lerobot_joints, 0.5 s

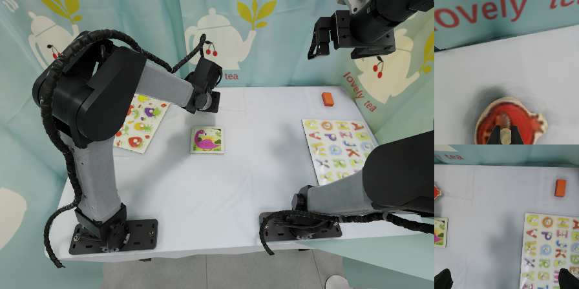R joints -13 78 99 -84 -7 -12, 279 -274 313, 47 1 -88, 1 -100 -1, 93. L joints -35 112 63 0 -14 -16, 416 -8 41, 65 -16 -74, -23 -97 0, 11. Camera -104 3 580, 54 -6 -84, -6 -100 3
{"right_j1.pos": -13.3, "right_j2.pos": 77.7, "right_j3.pos": 98.9, "right_j4.pos": -83.9, "right_j5.pos": -6.9, "right_j6.pos": -11.9, "right_grip.pos": 100, "left_j1.pos": -34.8, "left_j2.pos": 112.2, "left_j3.pos": 62.6, "left_j4.pos": 0.0, "left_j5.pos": -14.2, "left_j6.pos": -16.2, "left_grip.pos": 11}

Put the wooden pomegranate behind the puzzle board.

{"right_j1.pos": -13.3, "right_j2.pos": 77.7, "right_j3.pos": 98.9, "right_j4.pos": -83.9, "right_j5.pos": -6.9, "right_j6.pos": -11.9, "right_grip.pos": 100, "left_j1.pos": -34.9, "left_j2.pos": 114.8, "left_j3.pos": 60.9, "left_j4.pos": 3.6, "left_j5.pos": -15.2, "left_j6.pos": -17.2, "left_grip.pos": 0}
